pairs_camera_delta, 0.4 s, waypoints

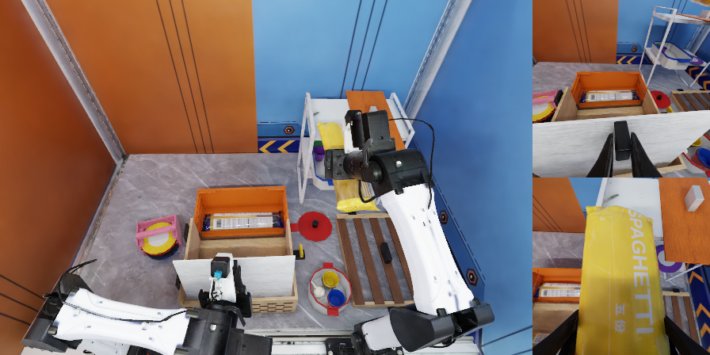R 189 -38 703, -5 -11 99, 100 -5 5, 76. L -72 210 642, 10 -52 85, 99 1 -11, 17. Camera 891, -1 -65 -76

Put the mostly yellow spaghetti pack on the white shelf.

R: position x=+11 y=-36 z=-12 rotation rx=+8.7 ry=+2.9 rz=+2.8 grip=-40 | L: position x=+0 y=+0 z=+0 rotation rx=+0.1 ry=-0.1 rz=+0.1 grip=-6
